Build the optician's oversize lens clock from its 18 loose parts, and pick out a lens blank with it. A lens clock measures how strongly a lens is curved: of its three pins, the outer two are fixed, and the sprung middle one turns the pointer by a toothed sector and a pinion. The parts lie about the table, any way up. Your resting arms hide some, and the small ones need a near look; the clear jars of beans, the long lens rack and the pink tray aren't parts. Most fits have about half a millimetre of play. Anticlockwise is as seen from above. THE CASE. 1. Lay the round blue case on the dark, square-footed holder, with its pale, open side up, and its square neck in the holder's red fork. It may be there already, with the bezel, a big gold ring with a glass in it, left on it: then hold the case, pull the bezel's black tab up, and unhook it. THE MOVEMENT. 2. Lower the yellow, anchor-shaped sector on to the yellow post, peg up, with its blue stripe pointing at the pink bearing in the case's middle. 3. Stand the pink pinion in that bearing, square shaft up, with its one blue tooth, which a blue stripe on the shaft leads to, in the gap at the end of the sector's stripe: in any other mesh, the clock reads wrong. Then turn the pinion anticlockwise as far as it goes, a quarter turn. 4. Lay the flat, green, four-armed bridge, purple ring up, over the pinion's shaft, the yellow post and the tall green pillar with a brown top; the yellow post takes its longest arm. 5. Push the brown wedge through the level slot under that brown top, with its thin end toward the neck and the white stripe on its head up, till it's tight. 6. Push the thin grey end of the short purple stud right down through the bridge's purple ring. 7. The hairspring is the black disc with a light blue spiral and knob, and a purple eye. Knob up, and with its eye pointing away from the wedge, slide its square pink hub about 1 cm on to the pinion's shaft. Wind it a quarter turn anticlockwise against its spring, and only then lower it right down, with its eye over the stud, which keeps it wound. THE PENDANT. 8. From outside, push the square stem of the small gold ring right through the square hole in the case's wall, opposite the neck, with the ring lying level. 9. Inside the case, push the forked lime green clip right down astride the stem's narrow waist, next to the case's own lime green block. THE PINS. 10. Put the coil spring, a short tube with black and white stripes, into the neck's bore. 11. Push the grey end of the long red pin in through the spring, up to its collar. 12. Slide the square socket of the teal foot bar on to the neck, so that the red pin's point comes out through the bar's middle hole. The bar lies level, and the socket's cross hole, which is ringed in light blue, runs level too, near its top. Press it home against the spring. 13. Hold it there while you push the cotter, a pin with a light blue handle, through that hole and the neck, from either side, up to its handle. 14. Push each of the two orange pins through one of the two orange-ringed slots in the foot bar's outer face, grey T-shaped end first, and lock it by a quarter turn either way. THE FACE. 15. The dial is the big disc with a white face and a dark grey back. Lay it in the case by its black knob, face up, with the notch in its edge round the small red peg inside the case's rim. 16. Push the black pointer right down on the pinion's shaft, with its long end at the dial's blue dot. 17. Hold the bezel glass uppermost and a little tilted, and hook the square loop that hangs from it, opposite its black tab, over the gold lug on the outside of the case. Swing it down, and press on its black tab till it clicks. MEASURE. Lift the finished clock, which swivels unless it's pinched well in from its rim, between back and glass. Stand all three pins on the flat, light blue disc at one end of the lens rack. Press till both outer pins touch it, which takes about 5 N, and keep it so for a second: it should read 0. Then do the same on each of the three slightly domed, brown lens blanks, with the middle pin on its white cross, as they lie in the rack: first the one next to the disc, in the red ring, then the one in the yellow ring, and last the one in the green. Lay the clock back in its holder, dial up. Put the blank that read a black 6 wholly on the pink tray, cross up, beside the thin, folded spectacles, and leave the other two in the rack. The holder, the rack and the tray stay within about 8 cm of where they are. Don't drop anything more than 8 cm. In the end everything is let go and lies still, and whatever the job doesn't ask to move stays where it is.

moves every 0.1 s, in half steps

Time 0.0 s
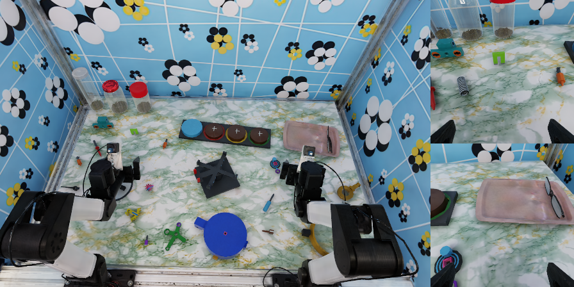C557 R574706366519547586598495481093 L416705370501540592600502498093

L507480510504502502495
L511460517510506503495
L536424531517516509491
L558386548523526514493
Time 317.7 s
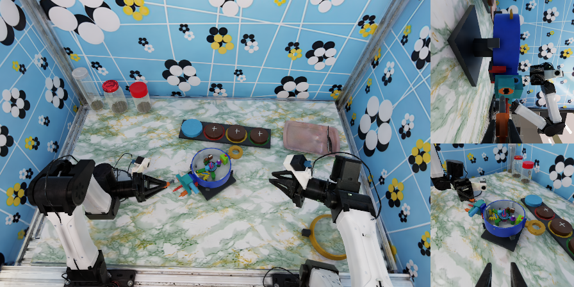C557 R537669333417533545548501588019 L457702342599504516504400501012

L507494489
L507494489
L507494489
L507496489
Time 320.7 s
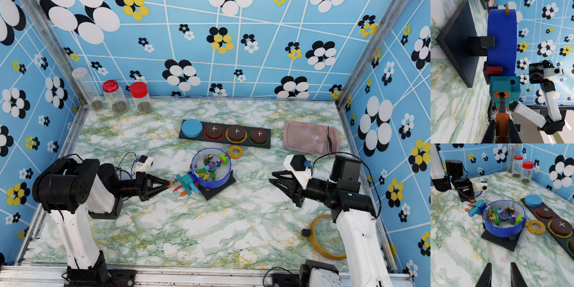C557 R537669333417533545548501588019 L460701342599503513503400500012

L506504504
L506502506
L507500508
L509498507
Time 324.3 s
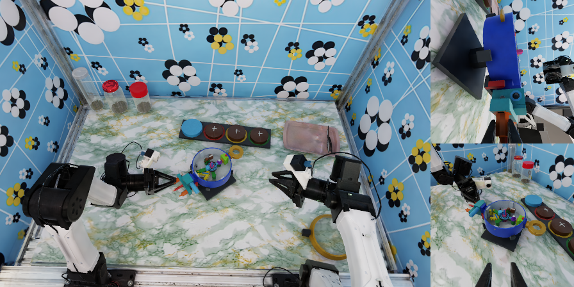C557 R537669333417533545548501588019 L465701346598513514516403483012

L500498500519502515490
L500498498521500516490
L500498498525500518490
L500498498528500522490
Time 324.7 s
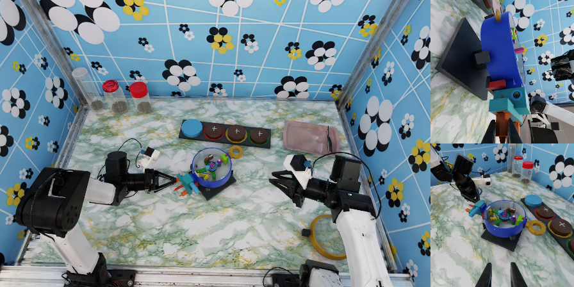C557 R537669333417533545548501588019 L465701346597519515523406473012

L500498500530500524490
L500498500536500527490
L500498500538502529490
L500500500542502531490
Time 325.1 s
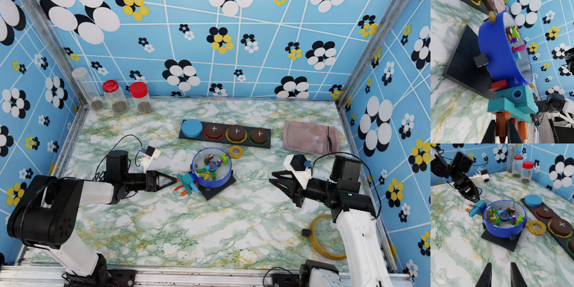C557 R537669333417533545548501588019 L465701346594528519533415459012

L500498500545502533490
L500498500547502535490
L500500500549502536490
L498500498549502536490
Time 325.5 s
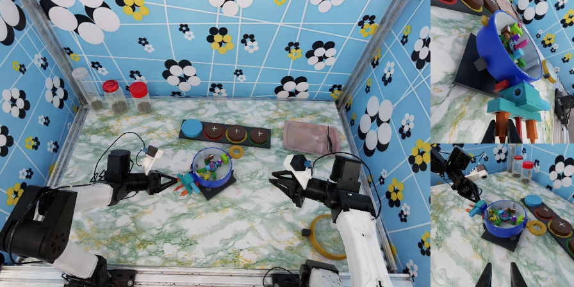C557 R537669333417533545548501588019 L465701346589538525545432442012

L498500498549502536490
L496500496549502534490
L496500496549502534490
L496500496549502534490
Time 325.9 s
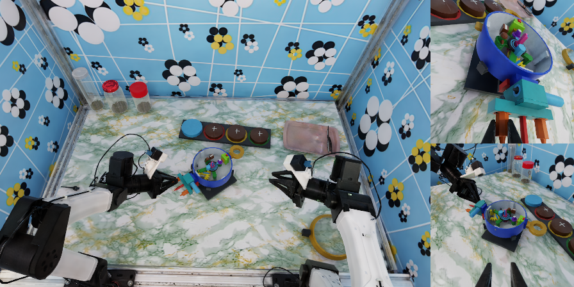C557 R537669333417533545548501588019 L465701346583545533553452430012

L496500496549502534490
L496500498549502534490
L496500498549502534490
L496498498542502529490
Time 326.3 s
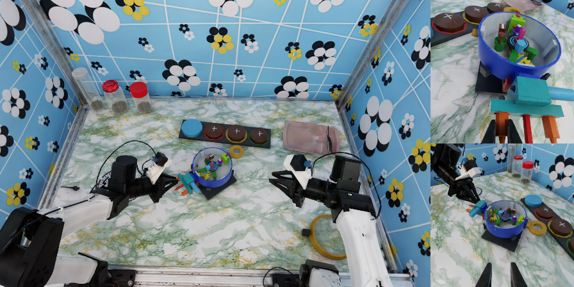C557 R537669333417533545548501588019 L465701346575550543559479422012

L496500498536502525490
L496500498525502516490
L496500498517500509490
L496500498508500505490
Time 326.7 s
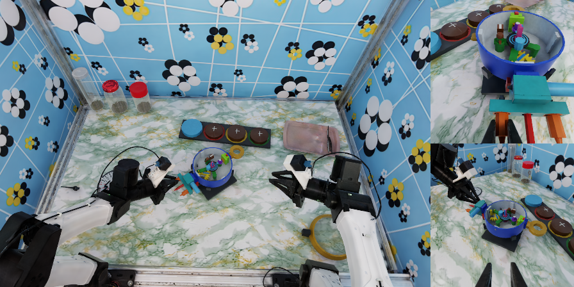C557 R537669333417533545548501588019 L465701346571551549559495419012

L496498496506500504490
L496498496
L496498496
L496500496
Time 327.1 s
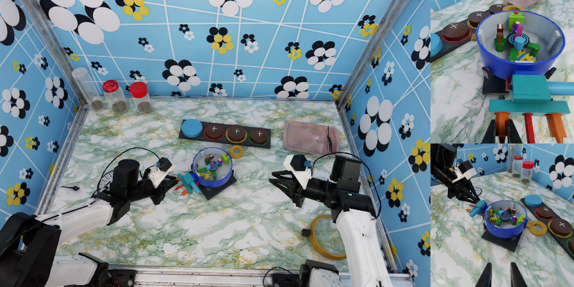C557 R537669333417533545548501588019 L465701346570551550559498419012

L496500496
hold
hold
hold
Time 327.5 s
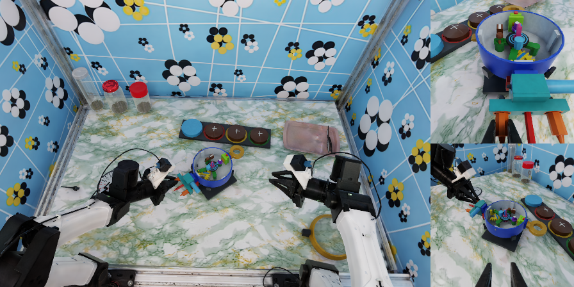C557 R537669333417533545548501588019 L465701346570550550559499419012

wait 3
L504502498
L504502498498502500515
L502502498498500500515
L500502500498500500513
hold
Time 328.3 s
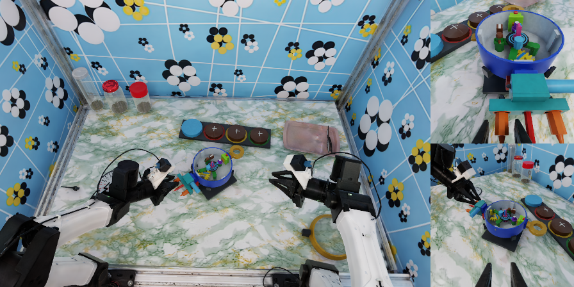C557 R537669333417533545548501588019 L465701346570550550559499419026

hold
hold
hold
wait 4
L487488491
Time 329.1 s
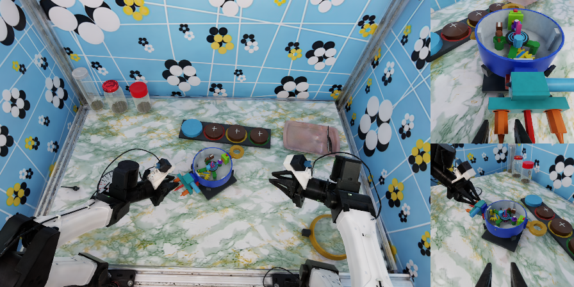C557 R537669333417533545548501588019 L465701345570551550559498419026

L472478480
L457464467
L447464458498500500500
L447492468474486498500
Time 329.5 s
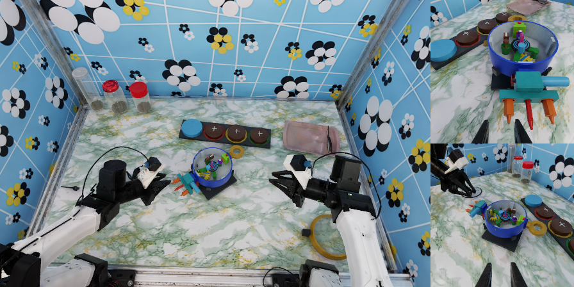C557 R537669333417533545548501588019 L458693343569548554562500421026

L450520482452474498500
L454540501431456495500
L453536518425442492500
L448536524425430494505
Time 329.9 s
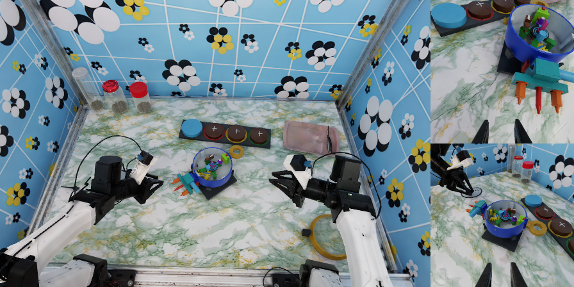C557 R537669333417533545548501588019 L453696343562560551572482434026

L440540525425422494505
L435540519428416497500
L431538517430412499500
L427534512432408503500
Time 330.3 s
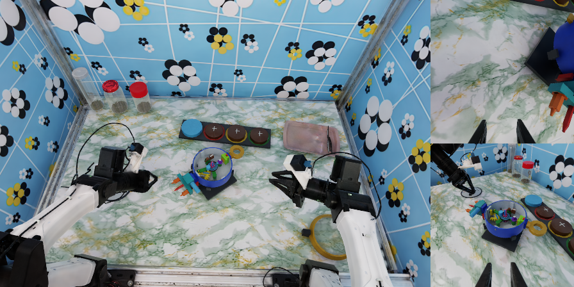C557 R537669333417533545548501588019 L444701348543578546590462479030

L422532508436406505500
L420530500438402509500
L417528492441402511500
L415524486445400514500
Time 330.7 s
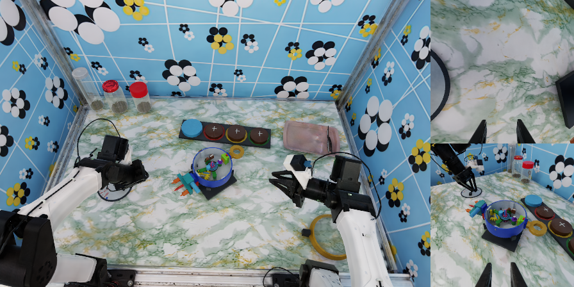C557 R537669333417533545548501588019 L435704351524590536589465530030

L410520483447398520500
L410514477452398524505
L410510471456398529505
L413512466462406531500
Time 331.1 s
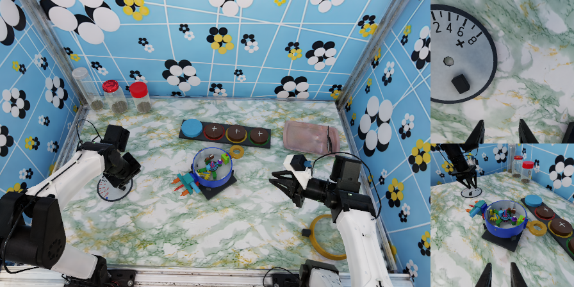C557 R537669333417533545548501588019 L425706351502597522567482572034

L417516466466416531500
L433526469474440526500
L448532476481460519500
L466524478487478515500
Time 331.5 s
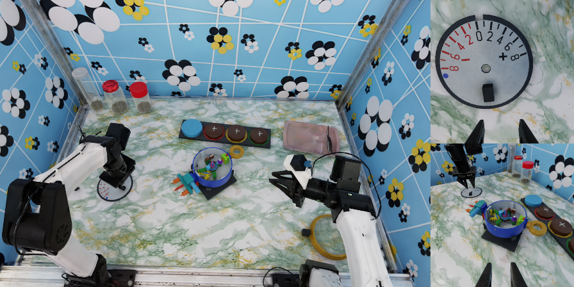C557 R537669333417533545548501588019 L418709350490599512546494589034

L475516482491486513500
L479512484493490511500
L481512483493494511500
L483512483491494509500
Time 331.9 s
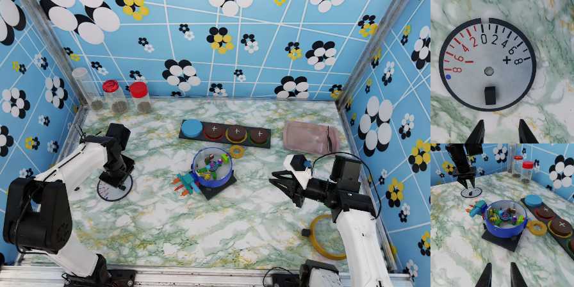C557 R537669333417533545548501588019 L417709350488599512543494590034

L483512481491496509500
L485510483492496507500
L489508485492498505500
L493504488494498504500
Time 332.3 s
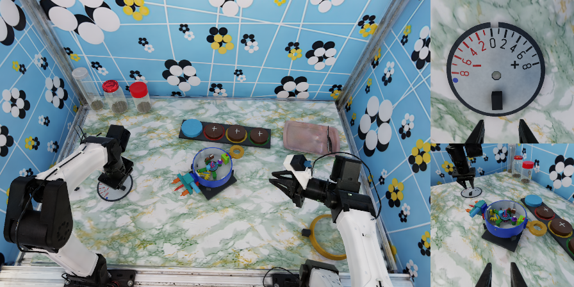C557 R537669333417533545548501588019 L415710348485598509541498591034

L497502492
L500500496
hold
hold
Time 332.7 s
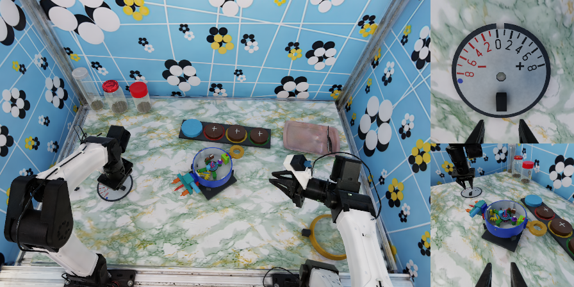C557 R537669333417533545548501588019 L415711347484598507541500591034

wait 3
L498514502
L496526504
L496530504
L497530508
L495524514506500498500
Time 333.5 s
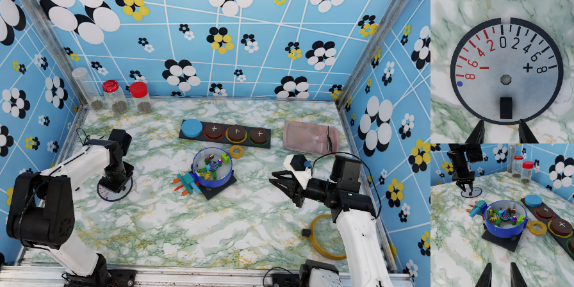C557 R537669333417533545548501588019 L414714346484599505541502591034

L495522514506500498500
L495518514506502498500
L497518514
L499518512
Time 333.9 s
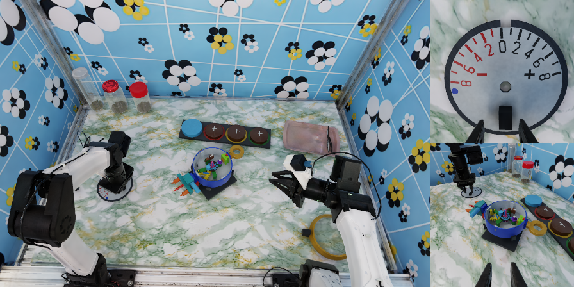C557 R537669333417533545548501588019 L414717347484598506540501592034

L499522512
L499516510
L499510510
L501504512
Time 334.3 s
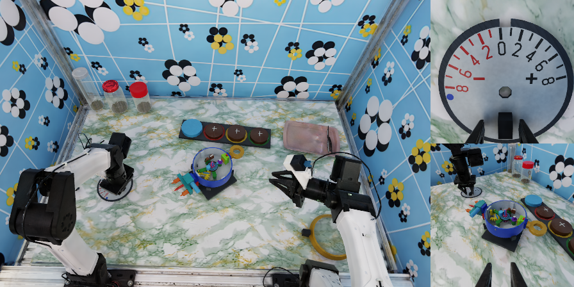C557 R537669333417533545548501588019 L413719347484598506540501592034

L501502510
L501502508
L501502508
L500502506
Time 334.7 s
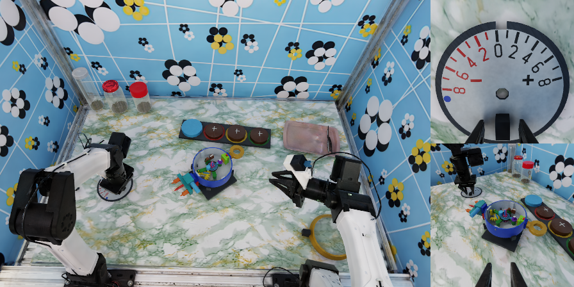C557 R537669333417533545548501588019 L413719348484598508541500591034

L502502504
hold
hold
hold
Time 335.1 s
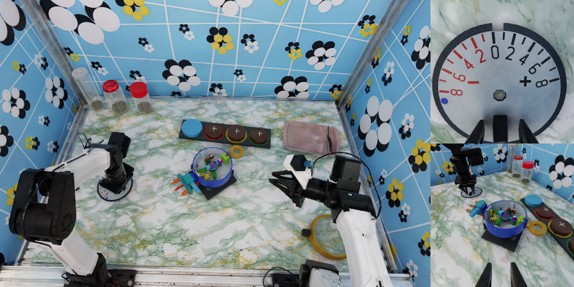C557 R537669333417533545548501588019 L413719348484598508541499591034

L502502498500498498465
L502502498500498500465
L500500500500498500485
L500500500500500500488
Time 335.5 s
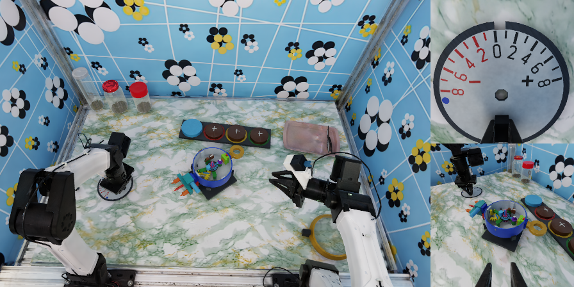C557 R537669333417533545548501588019 L413720348484598508541499591013

L500500500500500500488
L500500500500500500488
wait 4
L500480500
L500458500
L511430511502508500490
L520406527508518499490
L554388552514546497490
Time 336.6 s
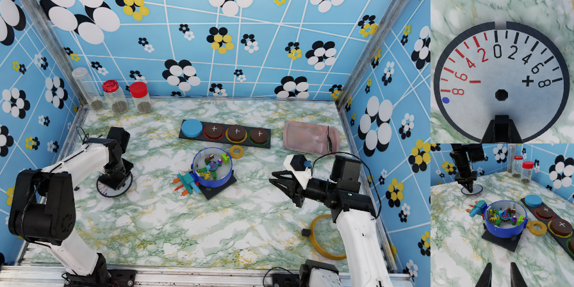C557 R537669333417533545548501588019 L414715349485599507542500591013

L583384562514572497490
L609390560510594499490
L618400553506602502490
L621418535502606504490
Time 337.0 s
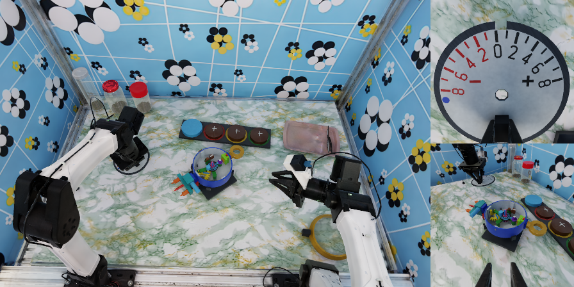C557 R537669333417533545548501588019 L432697362494597522578491562013

L622430525498608506490
L623436511499610508490
L625434507501612508490
L628440494503612510490
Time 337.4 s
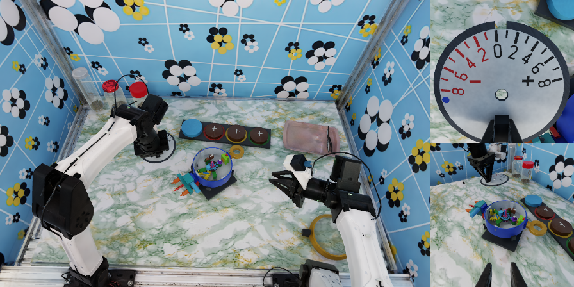C557 R537669333417533545548501588019 L452688365503597523599494514013

L627446486503612510490
L626454474503612510490
L626460468501610510490
L619472459501608510490
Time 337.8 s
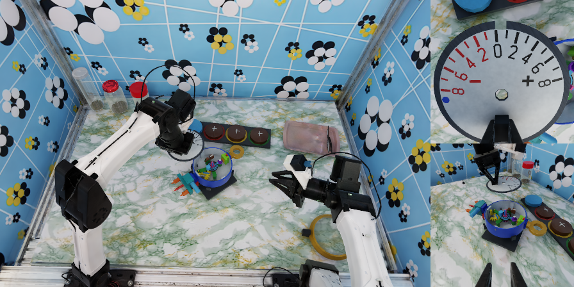C557 R537669333417533545548501588019 L472682363511597521592498460013

L617482453499606510490
L591506451497590508490
L571524458495574508490
L540532471494548504490
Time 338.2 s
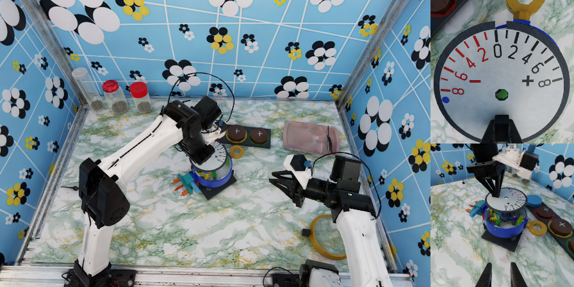C557 R537669333417533545548501588019 L486684356513598513569501427013

L525530486498530502490
L514516495500516498490
L514504501504510496490
L514492505506506494490
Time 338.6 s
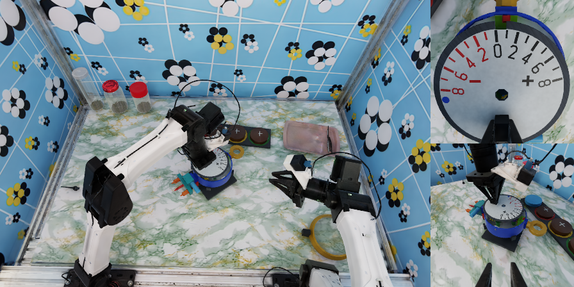C557 R537669333417533545548501588019 L487689354511599509561501420013

L514490505506506494490
L512490503504504494490
L512490503504504494490
L512490501504502494490
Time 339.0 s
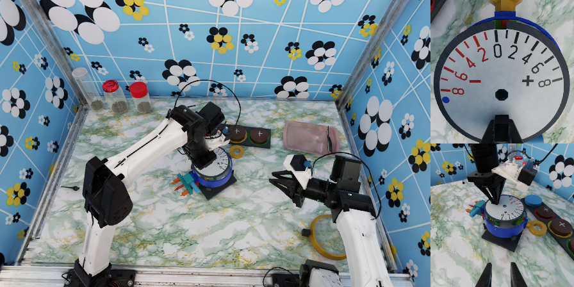C557 R537669333417533545548501588019 L488689355512599510560501420013

L508490501
L506490500
L504492498
L502492498
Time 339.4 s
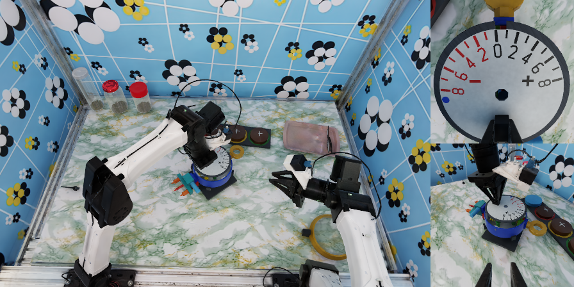C557 R537669333417533545548501588019 L489689355513599510559500419013

L500492498
L500492498
L500492498
L500492498
L498492500
L498494500
hold
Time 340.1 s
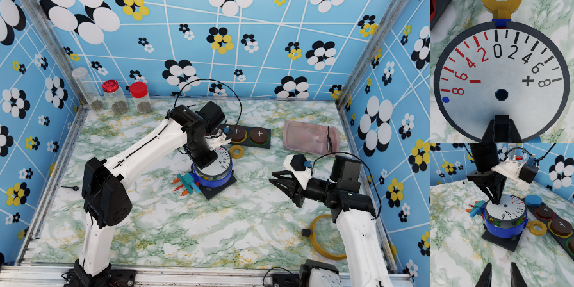C557 R537669333417533545548501588019 L489688355514598511559500419013

hold
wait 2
L498510500
L498516500
L500516502
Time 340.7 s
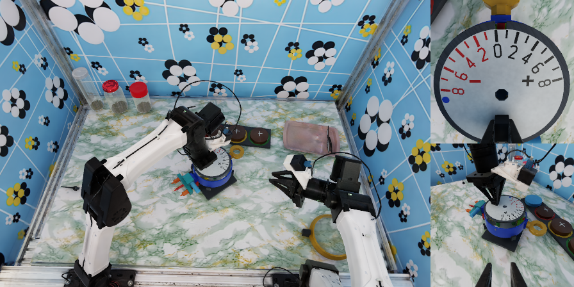C557 R537669333417533545548501588019 L489689354513599510559500419013

L502514504
L505512508
L502514506
L502516506
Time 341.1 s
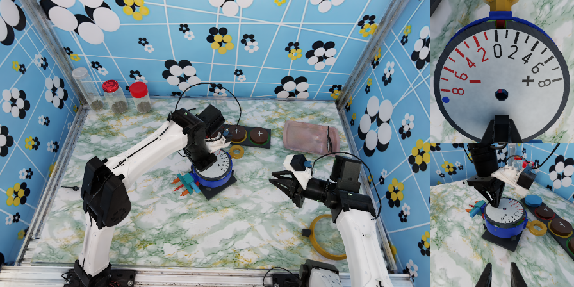C557 R537669333417533545548501588019 L489692354513599510559500419013

L502516506
L502512506
L502508504
L502504504
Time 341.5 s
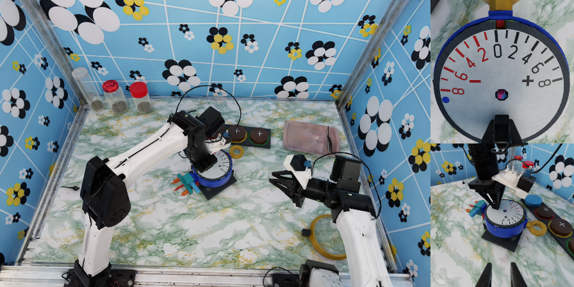C557 R537669333417533545548501588019 L489693355514598510559500419013

hold
hold
hold
hold
L500506502
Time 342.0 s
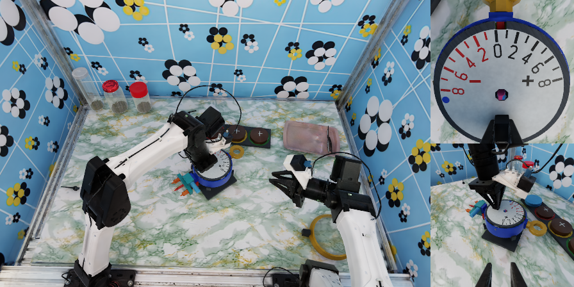C557 R537669333417533545548501588019 L489693355514598511559500419013

L500510502
L498514502498502500490
L500512502
L500510502
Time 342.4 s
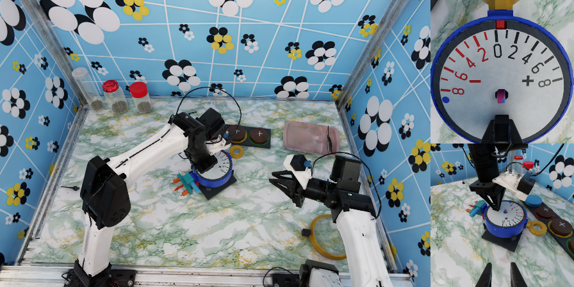C557 R537669333417533545548501588019 L489695355514598511559500419013

L500508500
L500506500
L500506500
L500506500
L500506500
L500506500
L502506500
L502506500
L502506500
L502506500
L502506500
L502506500
L502504498
L502502498
L500502498500500500514
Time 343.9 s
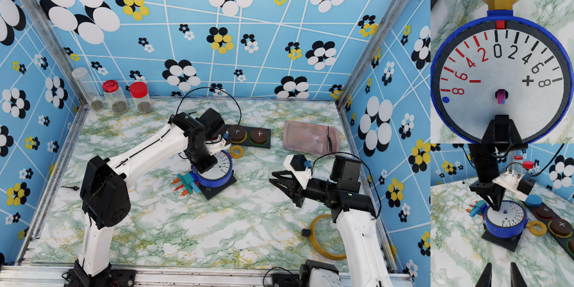C557 R537669333417533545548501588019 L489695355514598510558500419014

L500502500500500500506
hold
hold
L496498502
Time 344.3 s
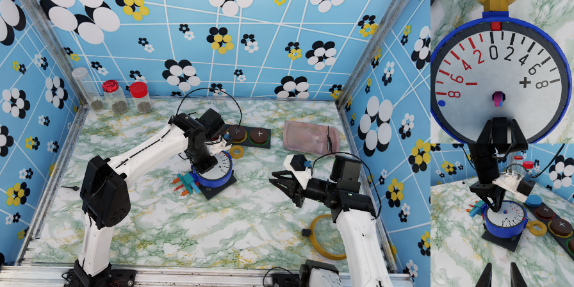C557 R537669333417533545548501588019 L490695355516598510557499418019

L494498502
L496498502
L496498500
L496498500
L496498502
L494498502
L496498500
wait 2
